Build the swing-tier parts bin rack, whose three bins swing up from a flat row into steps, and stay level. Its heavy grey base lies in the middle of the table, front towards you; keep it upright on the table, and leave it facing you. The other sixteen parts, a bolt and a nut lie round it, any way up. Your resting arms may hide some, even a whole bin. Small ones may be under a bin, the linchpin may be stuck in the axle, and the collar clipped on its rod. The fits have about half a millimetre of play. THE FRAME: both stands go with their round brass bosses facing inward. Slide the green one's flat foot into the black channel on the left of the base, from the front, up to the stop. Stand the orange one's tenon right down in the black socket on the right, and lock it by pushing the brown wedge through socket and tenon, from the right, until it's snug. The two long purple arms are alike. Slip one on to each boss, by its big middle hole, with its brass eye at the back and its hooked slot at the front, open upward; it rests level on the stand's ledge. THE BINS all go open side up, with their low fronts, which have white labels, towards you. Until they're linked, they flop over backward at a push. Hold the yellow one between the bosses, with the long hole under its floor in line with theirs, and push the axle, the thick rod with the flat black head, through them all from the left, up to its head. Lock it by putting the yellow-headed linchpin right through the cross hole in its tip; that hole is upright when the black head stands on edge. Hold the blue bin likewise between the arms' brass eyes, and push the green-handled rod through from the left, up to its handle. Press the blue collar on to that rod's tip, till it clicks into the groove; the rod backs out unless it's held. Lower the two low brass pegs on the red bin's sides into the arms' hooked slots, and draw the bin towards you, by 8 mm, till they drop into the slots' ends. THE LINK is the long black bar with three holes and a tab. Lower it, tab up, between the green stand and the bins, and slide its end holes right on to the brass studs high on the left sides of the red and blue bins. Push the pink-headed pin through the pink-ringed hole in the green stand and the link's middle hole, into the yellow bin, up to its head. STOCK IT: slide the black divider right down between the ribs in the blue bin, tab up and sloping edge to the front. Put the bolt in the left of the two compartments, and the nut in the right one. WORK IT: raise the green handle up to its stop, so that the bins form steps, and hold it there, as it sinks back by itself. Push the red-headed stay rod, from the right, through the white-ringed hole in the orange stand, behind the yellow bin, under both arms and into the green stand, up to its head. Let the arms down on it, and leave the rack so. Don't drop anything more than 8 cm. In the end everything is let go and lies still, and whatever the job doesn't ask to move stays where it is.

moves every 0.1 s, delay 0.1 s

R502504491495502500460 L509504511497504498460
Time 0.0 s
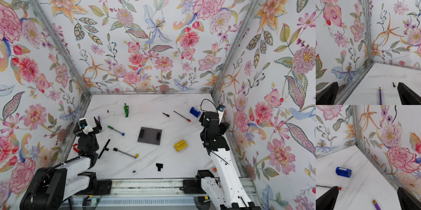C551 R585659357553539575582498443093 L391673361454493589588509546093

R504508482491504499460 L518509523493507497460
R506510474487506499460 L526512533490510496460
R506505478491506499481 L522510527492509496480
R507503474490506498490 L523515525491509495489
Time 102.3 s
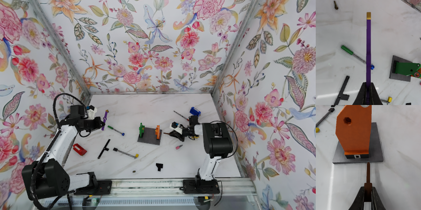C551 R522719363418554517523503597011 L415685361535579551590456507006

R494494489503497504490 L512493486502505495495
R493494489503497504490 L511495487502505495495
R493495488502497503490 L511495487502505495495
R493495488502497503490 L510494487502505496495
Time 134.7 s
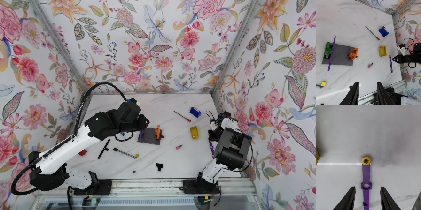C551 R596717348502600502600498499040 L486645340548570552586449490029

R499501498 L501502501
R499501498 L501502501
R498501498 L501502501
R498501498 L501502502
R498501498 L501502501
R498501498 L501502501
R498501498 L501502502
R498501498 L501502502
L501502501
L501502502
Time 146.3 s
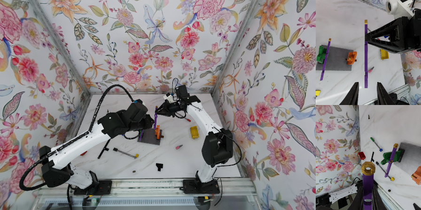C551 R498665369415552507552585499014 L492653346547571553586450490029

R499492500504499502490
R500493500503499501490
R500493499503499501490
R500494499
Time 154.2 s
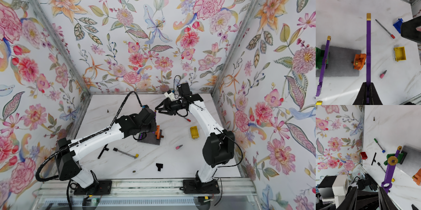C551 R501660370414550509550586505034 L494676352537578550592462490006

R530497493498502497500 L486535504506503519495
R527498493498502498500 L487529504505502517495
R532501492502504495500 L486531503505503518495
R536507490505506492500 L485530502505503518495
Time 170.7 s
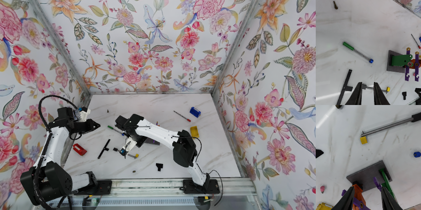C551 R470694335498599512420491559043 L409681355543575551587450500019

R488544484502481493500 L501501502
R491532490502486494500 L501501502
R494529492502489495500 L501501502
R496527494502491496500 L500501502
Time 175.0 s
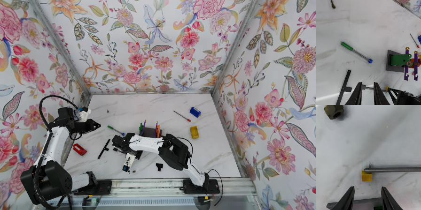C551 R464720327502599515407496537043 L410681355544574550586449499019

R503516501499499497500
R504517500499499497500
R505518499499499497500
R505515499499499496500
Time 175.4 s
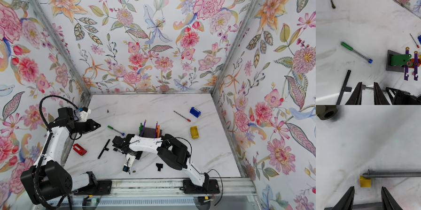C551 R464723327502599516407496536043 L410681355544574550586449499019

R504512500499499497500
R504509500499499497500
R503507500500499497500
R505507499499499497500
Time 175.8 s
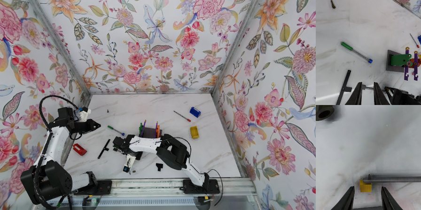C551 R464725327502599515407496536043 L410681355544574550586449499019

R505507499499499497500
R505507499499499497500
R505506499499499496500
R505506499499499496500
R505506499499499496500
R505506499499499496500
R505506499499499496500
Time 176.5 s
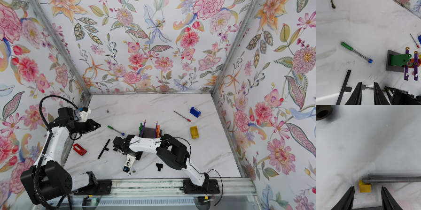C551 R464725327502599516407496536043 L410681355544574550586449499019

R505505499499499497500
R503502499
hold
hold
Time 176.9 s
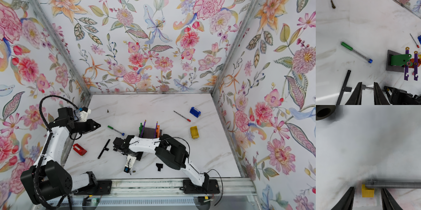C551 R465727327504599515406498535043 L410681355544574550586449499019

R501499500500500500460
R501499500500500500460
R501499500500500499479
R501499500500500499486
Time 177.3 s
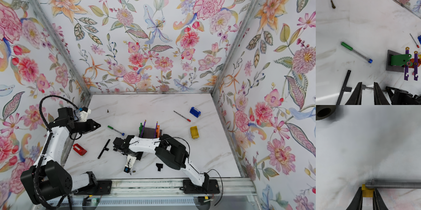C551 R465727327504599515406498535016 L410681355544574550586449499019

R501499500500500500485
R501499500500500500485
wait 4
R501499502
R502500503
R502499505
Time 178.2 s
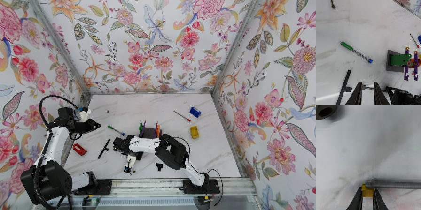C551 R465727327504599515406499535016 L410681355544574550586449499019

R503499508
R503499509
R503499509
R503499508
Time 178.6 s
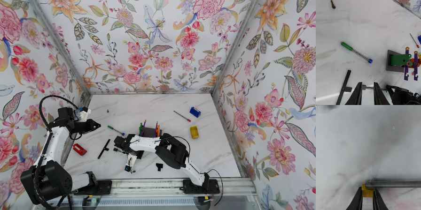C551 R466727329505599515406499535016 L410681355544574550586449499019

R502499508
R502499508
R502499508
R501499506
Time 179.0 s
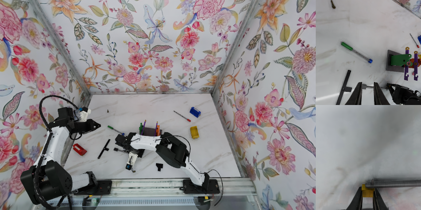C551 R467727331505599515406499535016 L410681355544574550586449499019

R500499504
R499499503
R498499502
R498499502
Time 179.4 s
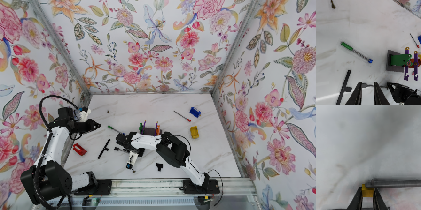C551 R468726332505599515406500535016 L410681355544574550586449499019

R498499502
R498499502
R498499502
R498499502
R498499502
R498499502
R498499502
R498499501
R498500501
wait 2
L505506499494496497524
L510512497488493494524
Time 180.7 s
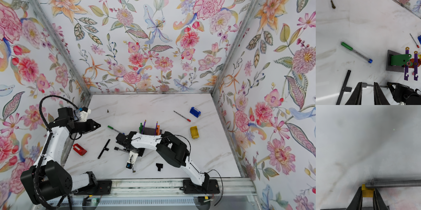C551 R467726332505599515406499535016 L410681355544574550586449499025

L514518495483489492514
L515524494479487492500
L514528492476485493500
L512529491475483494500
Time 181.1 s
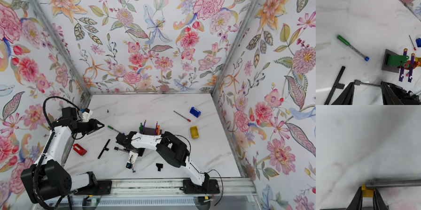C551 R467726332504599515406499535016 L414684355546576546582443512044

L511528490475482495500
L510528489474481495500
L510528488474481496500
L510529487474481498500
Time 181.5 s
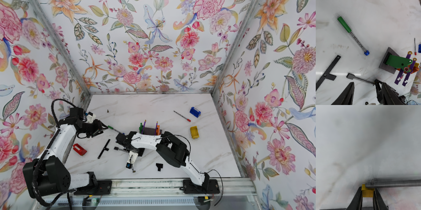C551 R467726332504599515406499535016 L418689353546581536574443535044

L510529485474481499500
L509528484475480500500
L508527484475480501500
L507527483475479502500
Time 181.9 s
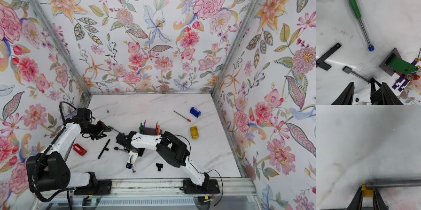C551 R467726332504599515406499535016 L422695351544586527565449556044

L507527482475479504500
L506527480474479505500
L506526479475479506500
L505526479475478507500
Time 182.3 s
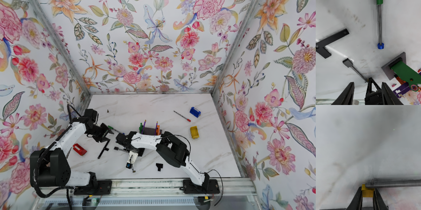C551 R467726332504599515406499535016 L426701347540590517554462575044

L504526477476478509500
L503525476476478510500
L499520480481483509500
L497520483484487508500
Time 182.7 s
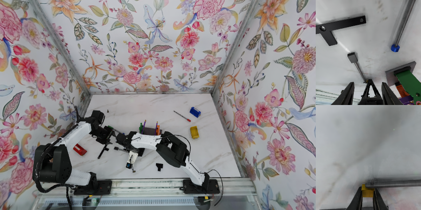C551 R467726332504599515406499535016 L429706344536593508542476588044

L496520485487490507500
L497521485488492507500
L497520487490494506500
L497518489492494506500
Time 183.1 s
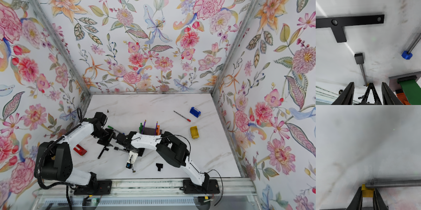C551 R467726332504599515406499535016 L429710341532595502533487594044

L497517490492495506500
L498517490492495506500
L498516491492496506500
L497514491493497506500
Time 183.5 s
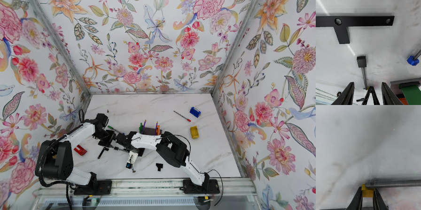C551 R467726332504599515406499535016 L429713340531595500529490595044

L497511491494498505500
L497509492494498505500
L497508492494499505500
L496508492494499505500
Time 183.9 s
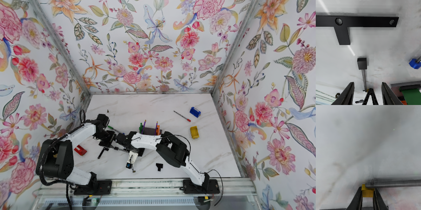C551 R467726332504599515406499535016 L429714340530595500527491596044

L496508492494499505500
L496507492494499504500
L496507492494499504500
L497507492494499504500
L497507492495499504500
L497507492494499504500
L496507492494499504500
L496507491494499504500
L496507491494499504500
L497507491494500504500
L497507491494500504500
L497507491494499504500
L496507491494499504500
L496507491494499504500
L497507491494499504500
L497507491494500504500
L496507491494499504500
L496507491494499504500
L496507491494500504500
L497507491494500504500
L498514490494499505500
L498519490494499505500
L499523489494498505500
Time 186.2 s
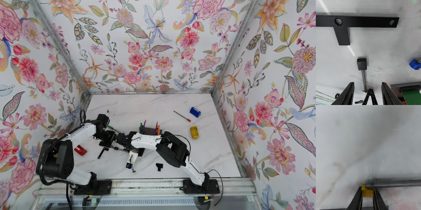C551 R467726332504599515406499535016 L429715340530595500527491596044

L499522491494499505500
L499519493495499505500
L498516494496499505500
L498516493496499504500
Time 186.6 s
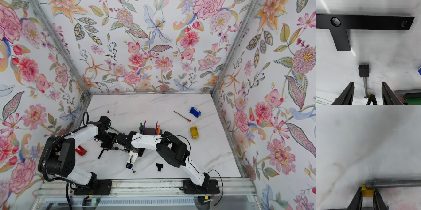C551 R467726332504599515406499535016 L430719339530595498527493596044

L498516492495499504500
L498517492495499504500
L498514492495499504500
L498511492495499504500
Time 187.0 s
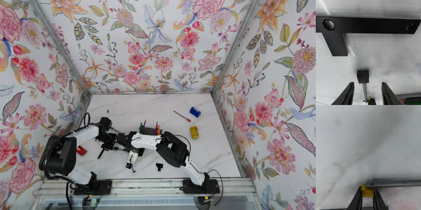C551 R467726332504599515406499535016 L431722339530596499527493596044

L498509492495499504500
L498508491495500504500
L497508490494500505500
L497508490494500505500
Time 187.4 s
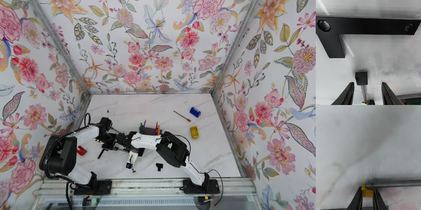C551 R467726332504599515406499535016 L431723340530595500526492596044

L497508490494499505500
L496508490494499504500
L496508490494499504500
L496508490494499504500
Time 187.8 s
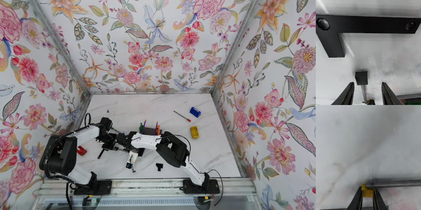C551 R467726332504599515406499535016 L431723339530595500526492596044

L496508490494499505500
L496508490494499504500
L496508490494499504500
L496508490494500504500
L496508490494500504500
L496508490494500505500
L496508490494500504500
L496508490494499504500
L496508490494500504500
L496508490494500504500
L496508490494500504500
L496508490494500504500
L496508490494500504500
L496506491495500504500
L497503492496499503500
L498501494497499502500
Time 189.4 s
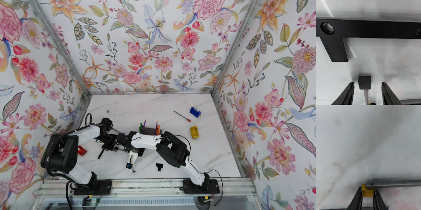C551 R467726332504599515406499535016 L430725338528596497527495596044

L499501495498499502500
L499501496
L499501496
L499501496
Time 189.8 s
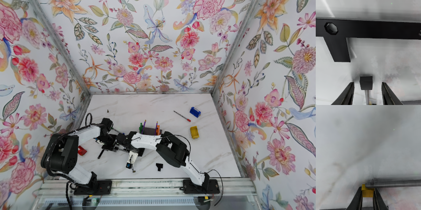C551 R467726332504599515406499535016 L430725338527596497526496596044

L499501496
L500501496
L500500497
L500500497
L499500497
L499500497
L499500497
L499500497
L499500497
L500500497
L500500498
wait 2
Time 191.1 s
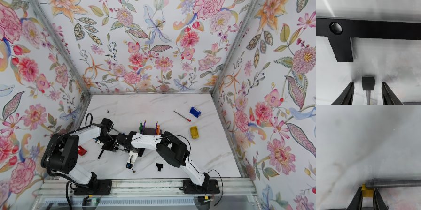C551 R467726332504599515406499535016 L430725337526596496526497597044

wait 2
L500500499500500500460
L500500500500500500460
L500500500500500500477
L500500500500500500484
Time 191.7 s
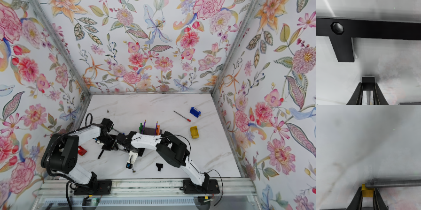C551 R467726332504599515406499535016 L430725337526596495526498597017

L500500500500500500484
L500500500500500500484
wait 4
R499500501500495500490
R499501501500491500490
R499501501500492500490 L499500498
R499501501500494500490 L499500496
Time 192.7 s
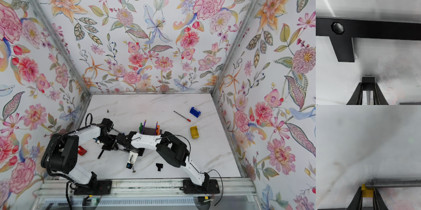C551 R467726332504599515405499532016 L430725337526596495526498597017

R500501501500496500490 L498500494
L497500493500499500490
L496500492
L496499492
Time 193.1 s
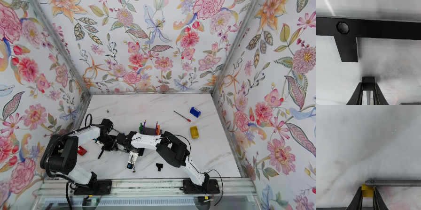C551 R467726332504599515404499528016 L430725336526596495526498597017

L497499492
L497499492
L497499492
L497499492
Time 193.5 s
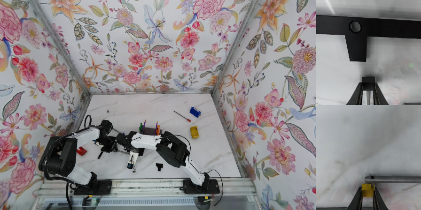C551 R467726332504599515404500527016 L429725334526597495526498597017

L497499492
L497499492
L497499494
L497499496
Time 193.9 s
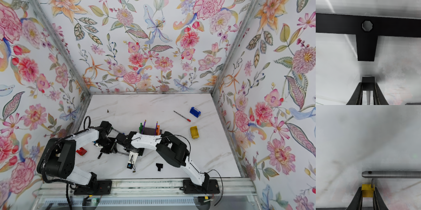C551 R466727333503599516404499527016 L429725332526597495526498597017

L498499497
L498499498
L498499498
L498499498
L498499498
L498499498
L498499498
L498499498
hold
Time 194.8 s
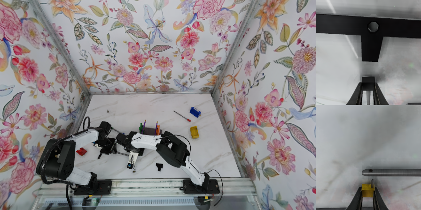C551 R466727333503599516404498527016 L429725331526597495525498597017

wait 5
L501499502
L501499502
L501499502
L501499502
L501499502
L501499502
L501500502
hold
hold
L500500501
L500500500
L500500500500500500517
L500500500500500500517
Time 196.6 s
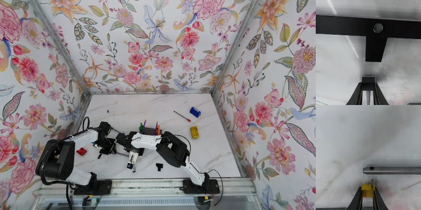C551 R466727333503599516404498527016 L428725331526597495525498597018

L500500501500500500515
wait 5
R499486494 L500497501
R497472488 L499493501
R496460483 L499491502
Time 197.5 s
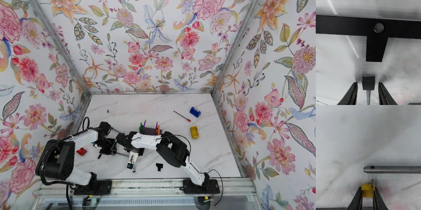C551 R466727333503599515404499527016 L428725331526597495525498597033

R499449487501503503490 L498485504
R503442491502506506490 L498481506502501499500
R509443494502507506490 L498480505
R516450498502509505490 L499480505502504498500
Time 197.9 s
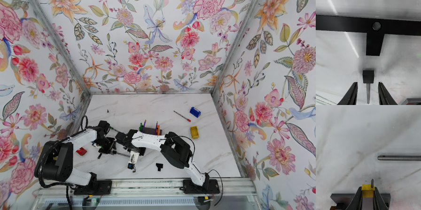C551 R470718330508599513404503529016 L428722331526597495525499597033

R523457501502509503490 L500481505502506497500
R528462504501511502490 L501481506503507496500
R531463504501511503490 L504482509505510494500
R531464502501511503490 L506482512507513493500
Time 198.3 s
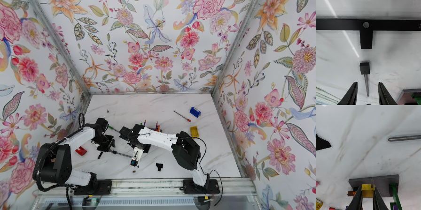C551 R480705330508599513408502538016 L427716333527596496530495595033

R532465501502511503490 L508483514508514492500
R532479500502511504490 L508482515509515491500
R534493499502512504490 L508482515510516491500
R532503499502512503490 L508483515510516491500
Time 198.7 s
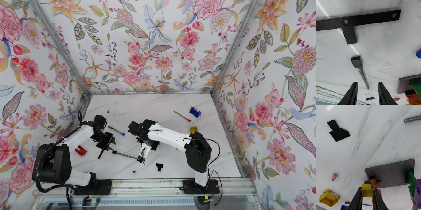C551 R493699331510599512413503548016 L428712336533595499541487590033

R523510501503511505490 L508483515511516491500
R517514503505510507490 L508483515511516492500
R516518503505510508490 L508483515511515492500
R514518503506510509490 L508482516511515492500
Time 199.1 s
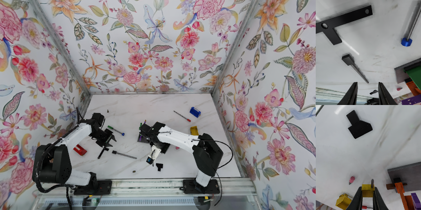C551 R508705329516598508419508558016 L430708340539592503552475582033

R512519503506510509490 L508482516512515492500
R511519502507509509490 L508482516512515492500
R506523503507508509490 L508483515512516492500
R502527504507507509490 L507482516513516493500
